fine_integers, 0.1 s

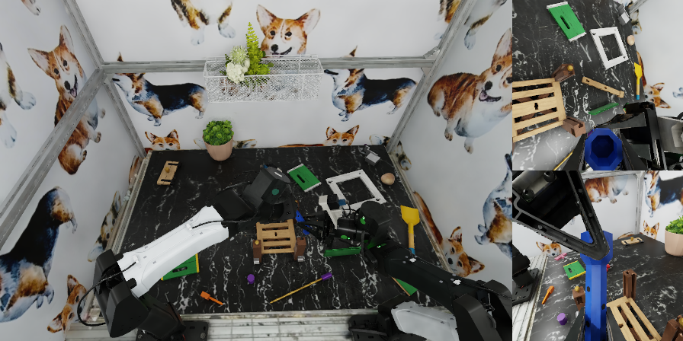R 241 -74 218, 29 95 -9, 94 -30 -15, 18. L 258 -37 270, 45 -58 -68, -17 -80 57, 28. Camera -130 61 891, 64 -1 -76, -3 -100 -1
24055,-7358,21777,-15502,-9765,-12634,1760,25812,-3735,26985,24156,-224,6516,2792

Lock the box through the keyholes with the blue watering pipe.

24052,-7362,21774,-15499,-9771,-12635,0,25700,-3628,27054,24167,-121,6558,3962
